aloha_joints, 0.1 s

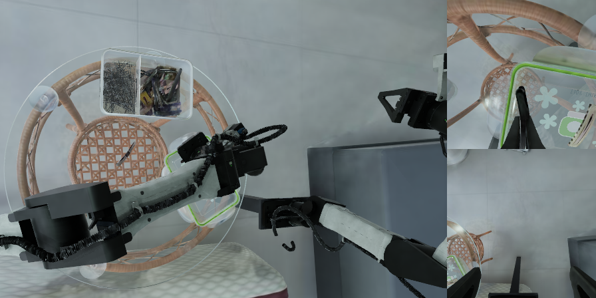R joints -13 77 99 -84 -6 -11, 274 -445 413, 47 0 -88, 0 -100 0, 94. L joints -75 138 117 -55 -7 -23, 161 -98 137, 19 -19 -96, -77 -63 -3, 7. Camera 142 202 898, 3 -44 -90, 1 -90 44
[-1.302, 2.407, 2.039, -0.967, -0.130, -0.397, 0.07, -0.227, 1.345, 1.725, -1.474, -0.108, -0.199, 1.00]

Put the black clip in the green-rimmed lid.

[-1.320, 2.437, 2.040, -0.953, -0.104, -0.393, 0.00, -0.227, 1.345, 1.725, -1.474, -0.108, -0.199, 1.00]
